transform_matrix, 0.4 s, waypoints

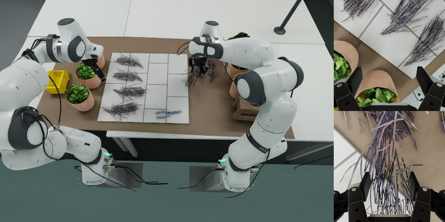R 531 -179 76, -14 11 -98, -58 -81 -1, 58. L 391 383 197, -4 -9 -100, -75 -66 9, 87. Camera -239 -29 1036, 45 2 -89, 5 -100 0
right matrix: 0.802 -0.581 -0.139 0.531 -0.571 -0.814 0.106 -0.179 -0.175 -0.005 -0.985 0.076; gripper: 0.058
left matrix: 0.665 -0.745 -0.042 0.391 -0.746 -0.661 -0.086 0.383 0.037 0.088 -0.995 0.197; gripper: 0.087

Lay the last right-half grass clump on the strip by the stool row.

right matrix: 0.982 -0.131 -0.135 0.438 -0.129 -0.991 0.019 -0.295 -0.136 -0.001 -0.991 0.071; gripper: 0.018
left matrix: 0.216 -0.976 -0.036 0.290 -0.959 -0.205 -0.197 0.326 0.185 0.077 -0.980 0.122
